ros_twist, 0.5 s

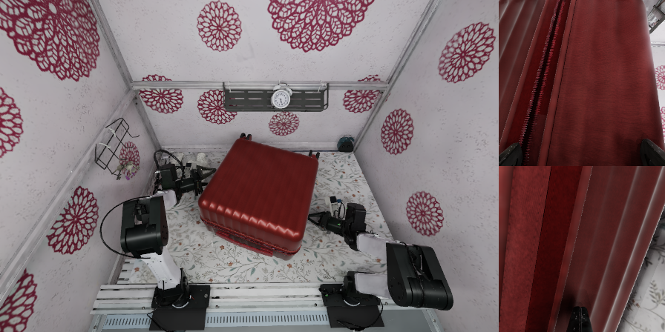R 271 -192 91, 52 77 -37, 6 -47 -88, 0. L 415 214 173, 44 -88 -17, 9 -14 99, 92. Camera -128 71 891, 65 -2 -76, -1 -100 1

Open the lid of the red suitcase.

right_twist: {linear: {x: -0.001, y: -0.001, z: 0.000}, angular: {x: 0.00, y: -0.01, z: 0.01}}
right_gripper: {position: 0.000}
left_twist: {linear: {x: 0.010, y: 0.011, z: 0.021}, angular: {x: 0.04, y: -0.06, z: 0.05}}
left_gripper: {position: 0.092}
